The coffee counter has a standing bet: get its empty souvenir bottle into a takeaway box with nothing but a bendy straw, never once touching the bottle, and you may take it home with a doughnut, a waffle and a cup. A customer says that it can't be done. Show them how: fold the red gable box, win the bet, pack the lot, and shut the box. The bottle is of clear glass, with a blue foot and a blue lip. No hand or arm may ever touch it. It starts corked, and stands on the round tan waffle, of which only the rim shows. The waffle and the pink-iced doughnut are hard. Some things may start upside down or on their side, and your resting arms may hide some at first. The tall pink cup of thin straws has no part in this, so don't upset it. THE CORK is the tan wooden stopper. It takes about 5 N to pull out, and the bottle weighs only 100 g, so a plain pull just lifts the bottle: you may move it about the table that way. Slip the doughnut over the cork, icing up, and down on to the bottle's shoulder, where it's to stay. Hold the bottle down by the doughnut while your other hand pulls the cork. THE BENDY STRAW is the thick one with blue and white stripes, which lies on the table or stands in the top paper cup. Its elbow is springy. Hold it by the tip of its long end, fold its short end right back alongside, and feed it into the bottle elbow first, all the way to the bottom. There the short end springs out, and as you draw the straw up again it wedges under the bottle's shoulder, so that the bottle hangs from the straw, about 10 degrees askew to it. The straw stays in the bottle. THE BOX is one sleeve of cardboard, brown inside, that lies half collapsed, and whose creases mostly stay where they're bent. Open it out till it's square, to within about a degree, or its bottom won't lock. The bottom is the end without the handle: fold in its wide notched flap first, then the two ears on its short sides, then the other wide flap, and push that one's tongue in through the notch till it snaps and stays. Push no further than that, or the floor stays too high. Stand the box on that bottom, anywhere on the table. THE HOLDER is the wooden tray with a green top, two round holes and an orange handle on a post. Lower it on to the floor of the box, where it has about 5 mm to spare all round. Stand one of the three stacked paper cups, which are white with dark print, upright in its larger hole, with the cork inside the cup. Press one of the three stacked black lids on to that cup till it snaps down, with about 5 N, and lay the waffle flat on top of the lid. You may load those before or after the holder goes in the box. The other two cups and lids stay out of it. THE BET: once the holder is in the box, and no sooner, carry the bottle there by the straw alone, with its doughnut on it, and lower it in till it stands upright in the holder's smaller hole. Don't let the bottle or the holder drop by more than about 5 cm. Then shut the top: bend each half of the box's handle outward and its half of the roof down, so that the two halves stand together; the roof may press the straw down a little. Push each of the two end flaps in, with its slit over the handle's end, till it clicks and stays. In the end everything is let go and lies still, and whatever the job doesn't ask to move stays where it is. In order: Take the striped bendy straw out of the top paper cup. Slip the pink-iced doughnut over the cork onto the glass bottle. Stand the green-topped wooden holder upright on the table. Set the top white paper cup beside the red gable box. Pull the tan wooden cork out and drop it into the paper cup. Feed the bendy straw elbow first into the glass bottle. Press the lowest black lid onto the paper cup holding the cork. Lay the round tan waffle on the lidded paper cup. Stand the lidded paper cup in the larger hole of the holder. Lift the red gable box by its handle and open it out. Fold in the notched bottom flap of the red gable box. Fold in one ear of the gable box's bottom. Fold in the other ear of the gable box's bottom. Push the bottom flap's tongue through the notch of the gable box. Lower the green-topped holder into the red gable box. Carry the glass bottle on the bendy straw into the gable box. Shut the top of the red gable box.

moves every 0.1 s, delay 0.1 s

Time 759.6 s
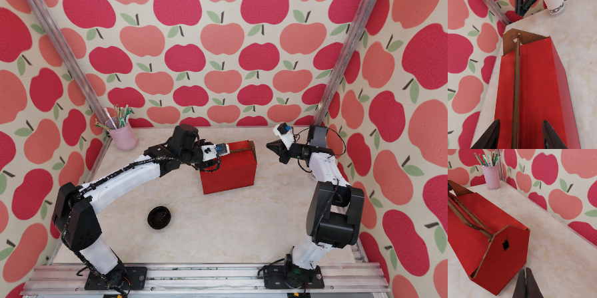C550 R540662390426537556561501580000 L490659382569555548516553417042

L511504512
L510503512
L508501510
L506499508
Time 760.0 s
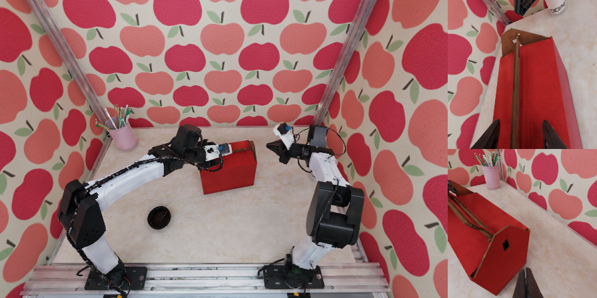C550 R540662390426537556561501580000 L492661383569555548516553417042

L505498507
L505498507
L505498507
L505498507
L505499507
L504500507
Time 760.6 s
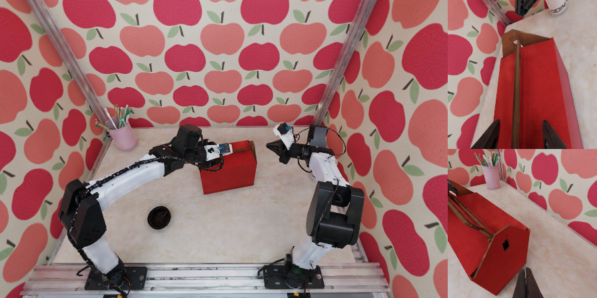C550 R540662390426537556561501580000 L492661383569555548516553417042

L504499507
L504500507
L504500507
L504500507
L504500507
L504500507
L503500506
L502500504
L501499503
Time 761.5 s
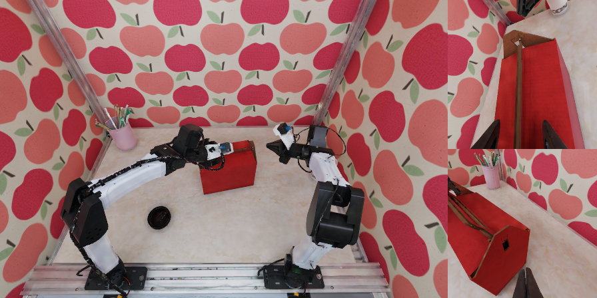C550 R540662390426537556561501580000 L493661384569554548516553417042

L501498503
L501499503
L501499503
L501500502
L501500502
L501500502
L501500502
L501500502
L501500502500499500495
L501500502500499500495
L501500502500500500491
L501500501500500500491
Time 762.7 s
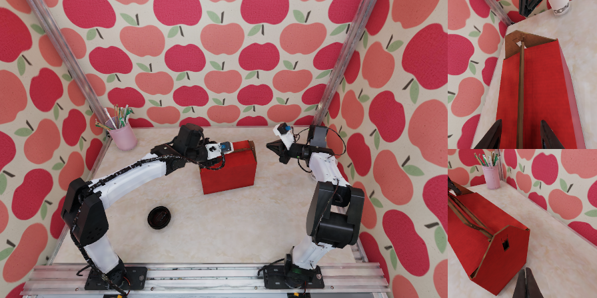C550 R540662390426537556561501580000 L493661385568554549517553417037

L501500500500500500491
L500500500500500500491
L500500500500500500491
L500500500500500500491
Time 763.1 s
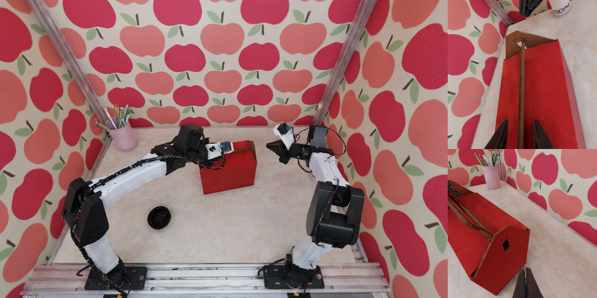C550 R540662390426537556561501580000 L493661385568554549517553417024

L500500500500500500491
L500501500500500500491
L500500500500500500493
L500500500500500500495
